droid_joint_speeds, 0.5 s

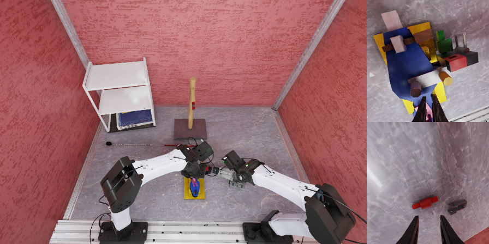R joints 36 77 41 -43 15 -40, 222 -201 57, 31 -11 -94, 91 -26 33, 29. L joints -54 103 76 -49 1 -41, 225 -7 91, 13 -21 -97, -23 -96 18, 9. Camera -116 57 901, 63 0 -77, 1 -100 1

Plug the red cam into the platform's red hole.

[-0.14, 0.14, 0.16, -0.09, -0.12, 0.58, 0.67, 0.00, 0.00, 0.00, 0.00, 0.00, 0.00, 0.91]
